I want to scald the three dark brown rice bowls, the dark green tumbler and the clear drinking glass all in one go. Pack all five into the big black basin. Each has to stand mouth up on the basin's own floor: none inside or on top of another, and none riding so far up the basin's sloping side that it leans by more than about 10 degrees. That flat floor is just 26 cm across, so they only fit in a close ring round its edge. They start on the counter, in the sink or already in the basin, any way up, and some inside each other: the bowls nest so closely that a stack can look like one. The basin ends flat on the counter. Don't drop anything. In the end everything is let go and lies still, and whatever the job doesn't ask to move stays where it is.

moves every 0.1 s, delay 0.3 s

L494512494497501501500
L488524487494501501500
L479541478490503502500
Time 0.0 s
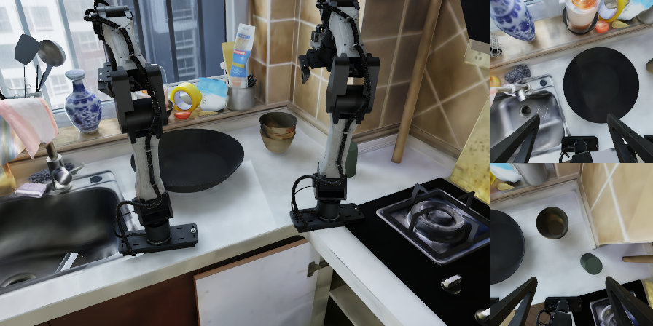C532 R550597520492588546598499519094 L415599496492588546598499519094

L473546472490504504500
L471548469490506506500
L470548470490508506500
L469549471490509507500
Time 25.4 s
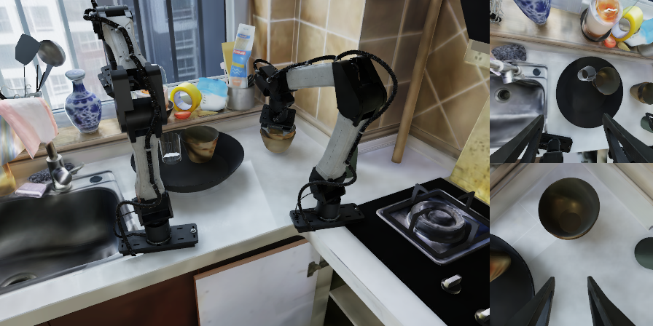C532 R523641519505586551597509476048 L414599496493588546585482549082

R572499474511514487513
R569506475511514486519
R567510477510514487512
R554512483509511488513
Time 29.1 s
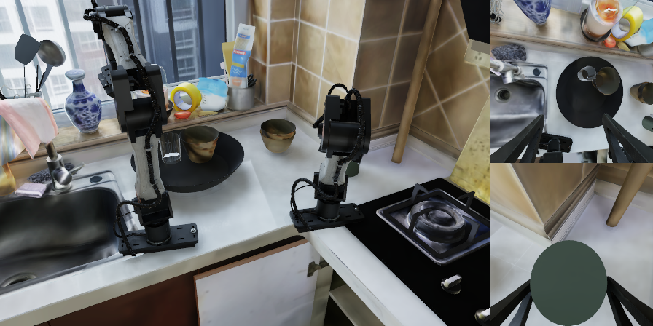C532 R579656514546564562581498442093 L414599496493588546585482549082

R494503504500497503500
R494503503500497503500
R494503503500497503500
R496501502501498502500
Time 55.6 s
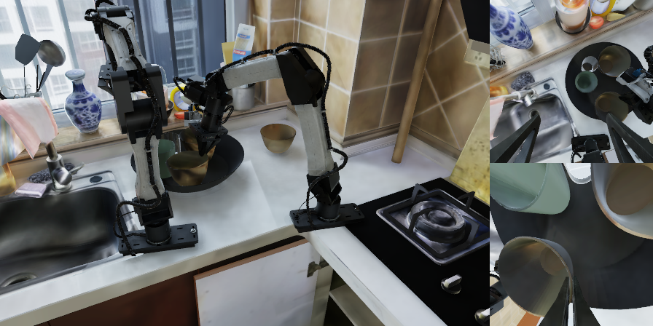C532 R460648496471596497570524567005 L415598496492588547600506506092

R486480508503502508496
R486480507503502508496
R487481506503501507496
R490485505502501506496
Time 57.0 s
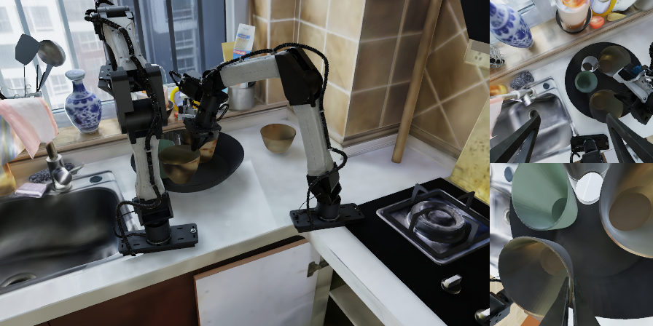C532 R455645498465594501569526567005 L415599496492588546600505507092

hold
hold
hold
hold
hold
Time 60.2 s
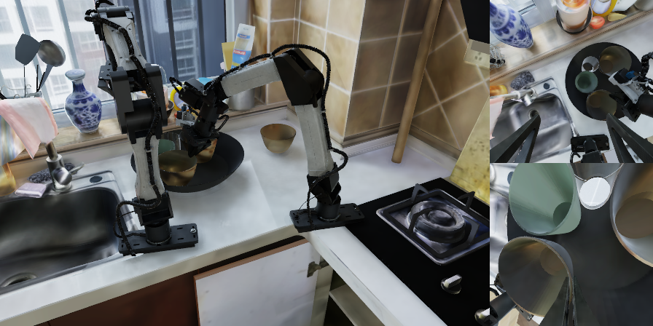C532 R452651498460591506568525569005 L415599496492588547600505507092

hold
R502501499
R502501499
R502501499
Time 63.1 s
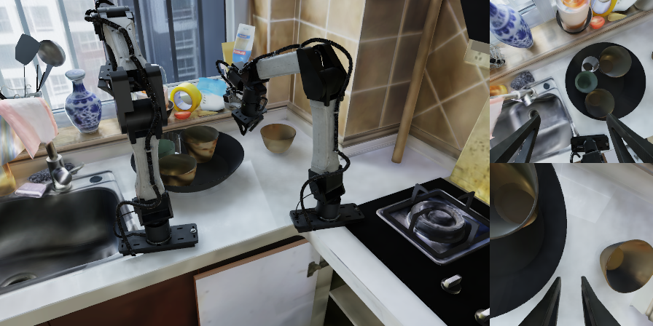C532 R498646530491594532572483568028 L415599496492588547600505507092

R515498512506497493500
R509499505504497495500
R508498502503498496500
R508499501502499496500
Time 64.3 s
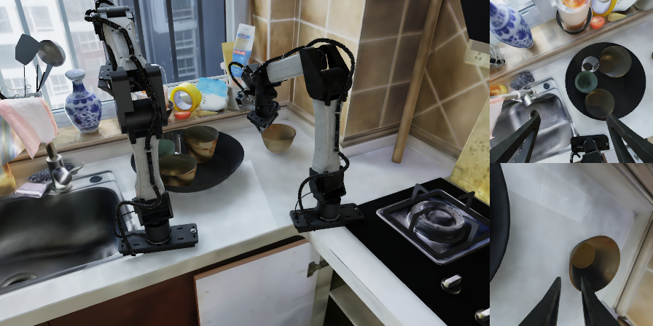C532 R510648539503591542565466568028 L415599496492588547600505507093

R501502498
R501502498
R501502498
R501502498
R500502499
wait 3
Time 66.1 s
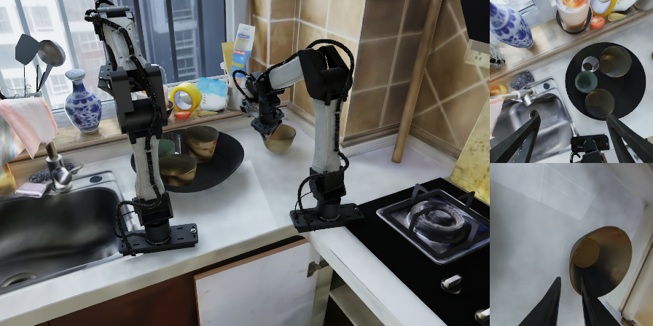C532 R514655538505591540566467568028 L415599496492588547600505507093

R497512509
R496512508
R495511507
R495510507
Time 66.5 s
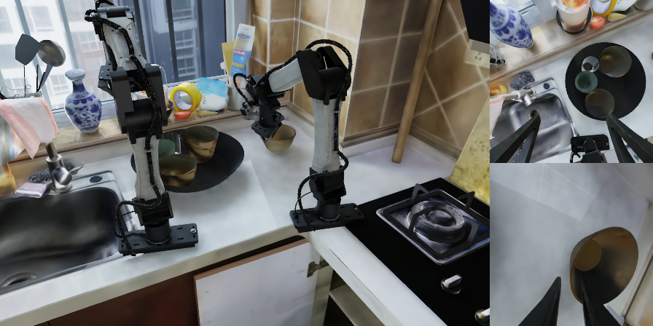C532 R515658539505591541566466567028 L415599496492588547600505507093

R496509506
R496508506
R495508505
R495508504
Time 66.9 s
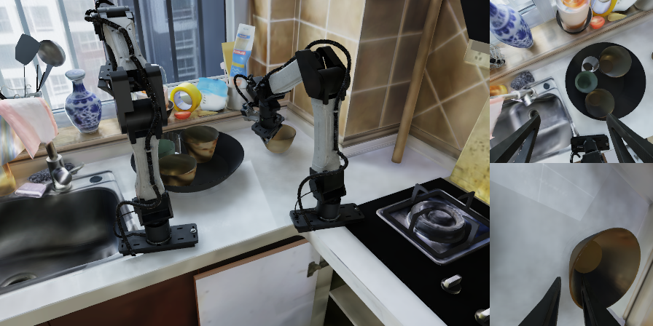C532 R515659540505591541566466567028 L415599496492588547600505507093

R495508504
R496507503
R496504502
R497501502
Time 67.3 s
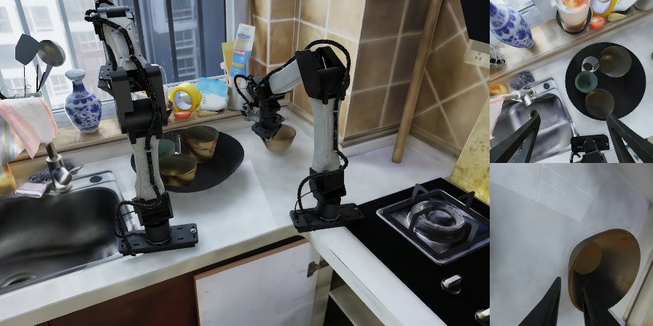C532 R515660541505591542566466567028 L415599496492588547600505507093

R497500501
hold
hold
hold
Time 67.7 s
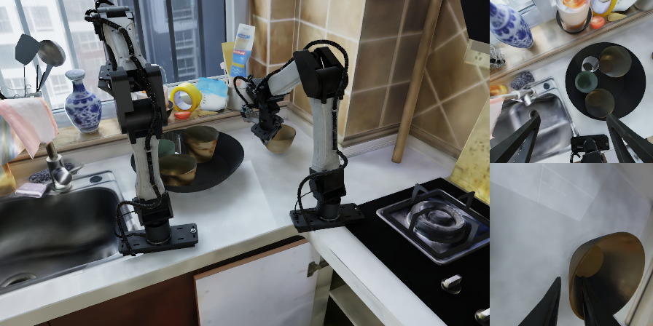C532 R514661541505591542566466567028 L415599496492588547600505507093

R499499500500499501472
R499500500500499501472
R500500500500500500489
R501499501500500500495
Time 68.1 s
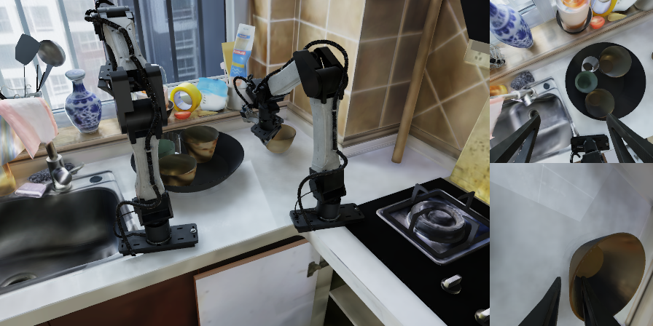C532 R514661541504591542566466567019 L415599496492588547600505507093

R501499501500500500495
R501499501500500500495
R500487500
R499474499
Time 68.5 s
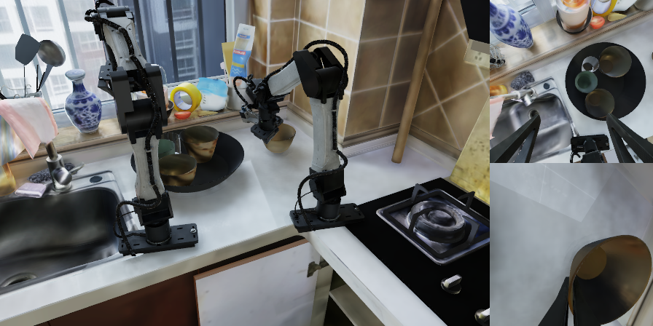C532 R514661541503591541565467568005 L415599496492588547600505507093

R493461491501496499495
R487447485503493500495
R476436476506489501495
R465429467508486501495
R460430460508484501495
R462437457507485501495
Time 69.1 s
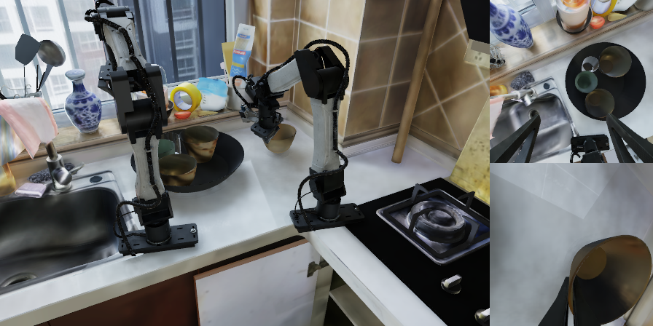C532 R513658537504593537563469572005 L415599496492588547600505507093

R465447454506487500495
R466454453506489500495
R464464453507490500495
R463470454507490502495
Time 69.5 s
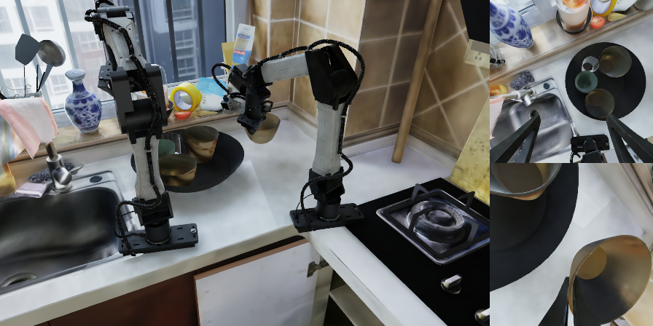C532 R498643523494592539547468582005 L415599496492588547600505507093

R464481457507491503495
R463489460506492504495
R465504467505493504495
R466519472504493504495
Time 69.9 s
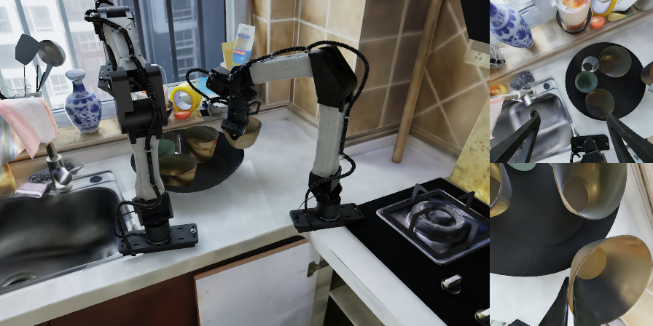C532 R484640505488593536530469590005 L415599496492588547600505507093

R472527482504495503495
R477528488503496503495
R482512496504499505495
R485498502505501506495
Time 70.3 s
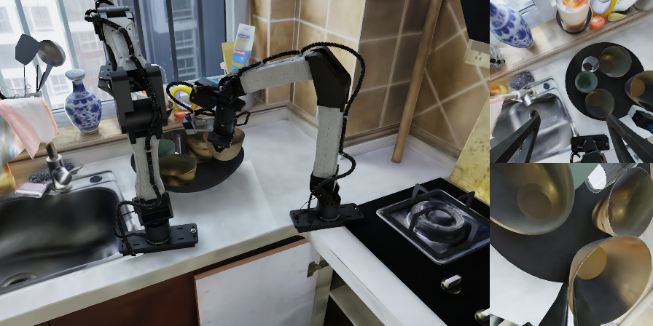C532 R474644492482593533517470594005 L415599496492588547600505507093

R488491504505502506495
R492491503504502505495
R494491503504502504495
R494492503504502503495
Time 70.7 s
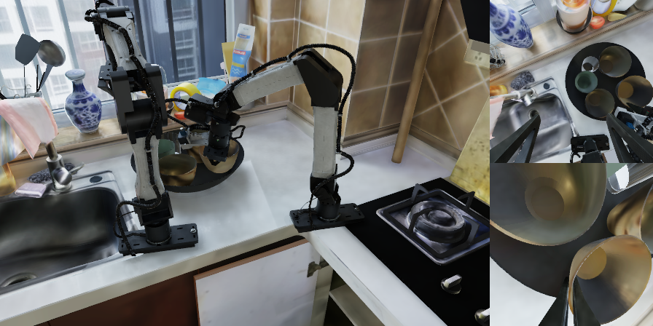C532 R471651489482593532513470594005 L415599496492588547600505507093

R495492503504502503495
R497493504504502502495
R498493504503501502495
R499494504
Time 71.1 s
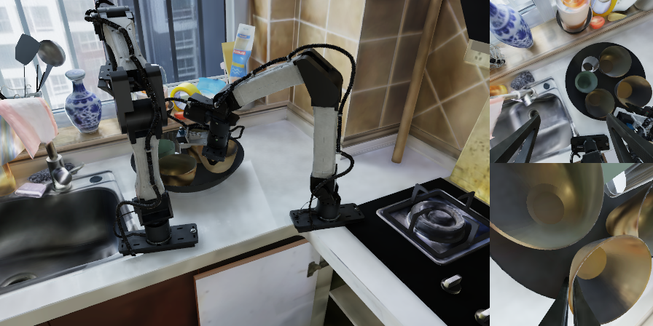C532 R469651489480592533514470594005 L415599496492588547600505507093

R499495502
R499495502
R500495501
R500496501
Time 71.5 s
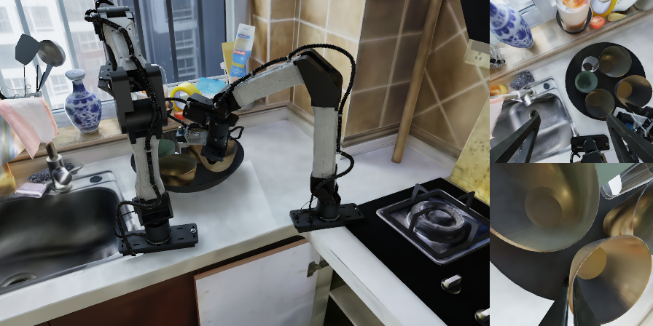C532 R469650489480592535516468593005 L415599496492588547600505507093

R499496500
R499496500
R500496500
R500497501
R500498500
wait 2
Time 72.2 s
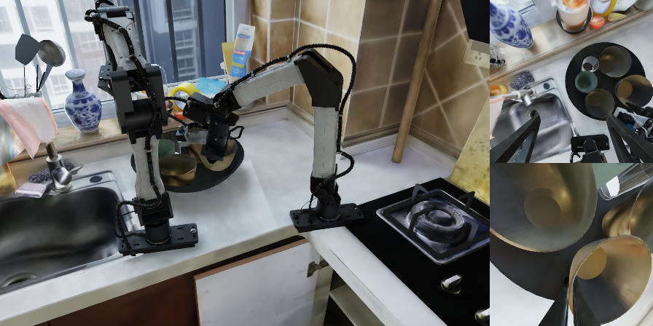C532 R469650489479591535516467593005 L415599496492588547600505507093

hold
R499509500498500499495
R498515500497500499495
R497520500496500499495
R497524499495500499495
R499528499495500497495
R501532498494500496495
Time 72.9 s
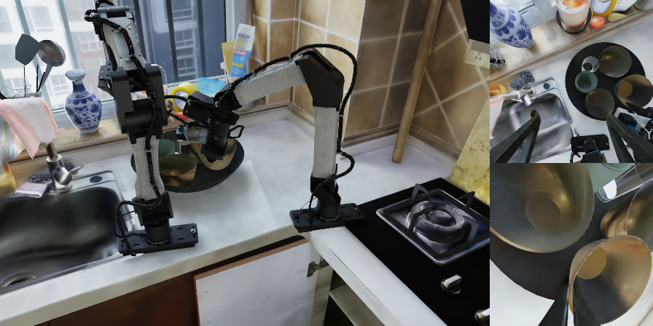C532 R468649490478591536517467593005 L415599496492588547600505507093

R502533497494500495495
R503530497494499496495
R503527496494499496495
R503524496495499496495
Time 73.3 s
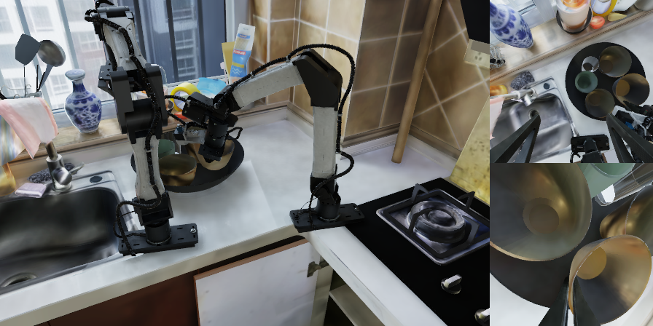C532 R466651491476590536518467593005 L415599496492588547600505507093

R503525496495499496495
R504526495495499495495
R505527495495499495495
R505527495495499495495
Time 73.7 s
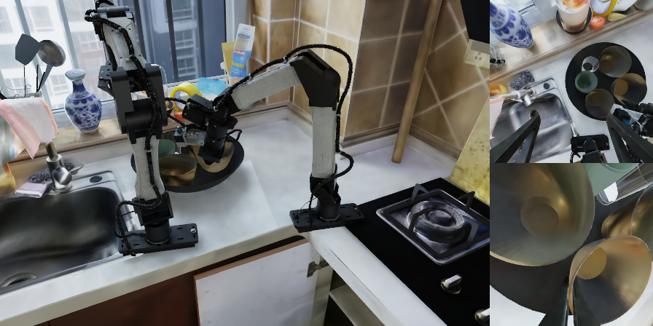C532 R466652491476590536518468593005 L415599496492588547600505507093

R506526495495499495495
R505524495495499495495
R505523495495499495495
R506523495495499495495
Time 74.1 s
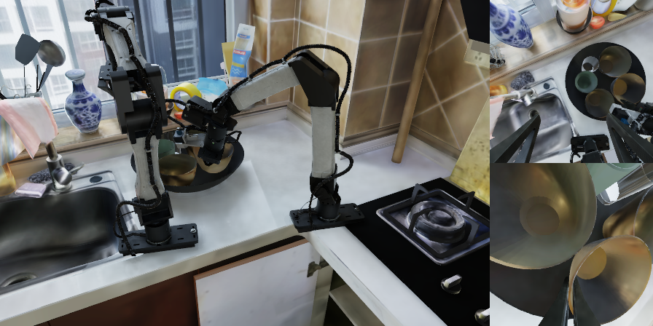C532 R466653491476590536518468593005 L415599496492588547600505507093

R506523495495499495495
R505520495495499496495
R503512497497499497495
R500503498
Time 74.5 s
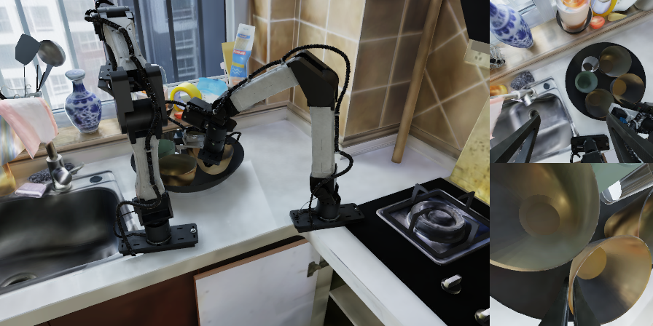C532 R466655491477591535518469593005 L415599496492588547600505507093

hold
hold
hold
hold
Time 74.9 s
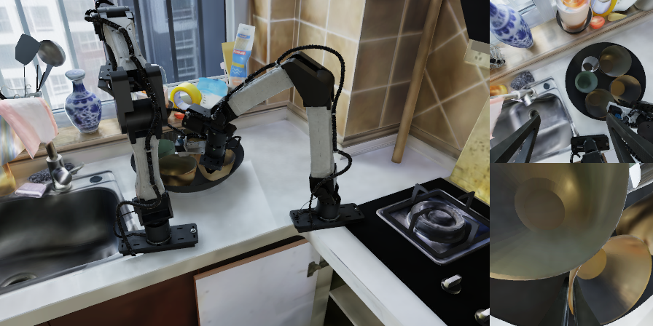C532 R467660490479593532516471594005 L415599496492588547600505507093

R500499500500500500516
R500499500500500500516
R501498500500500500512
R502499499
R502486496
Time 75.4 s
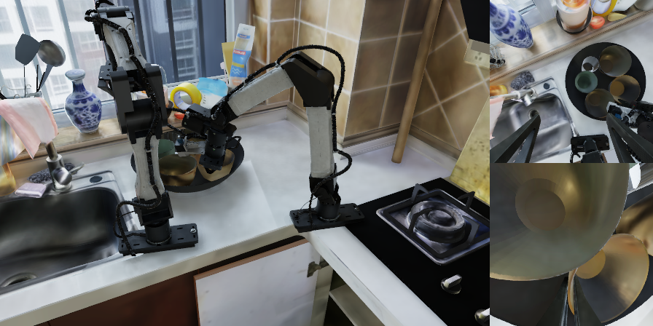C532 R467659490479593532516471594014 L415599496492588547600505507093

R501474492
R508461499499505501500
R515452506498509503500
R531451520497516504500
R543454533496521504500
